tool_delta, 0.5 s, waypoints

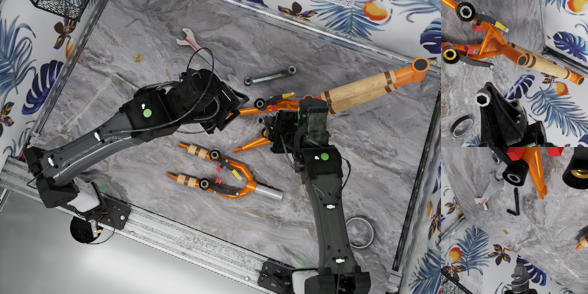R 126 954 310, -42 71 56, -17 55 -82, 12. L 45 858 316, 70 65 30, 45 -73 52, 39. Camera 1181, 0 97 25, 100 0 0

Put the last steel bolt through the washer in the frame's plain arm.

R490459493516491503488 L501500527501501500501
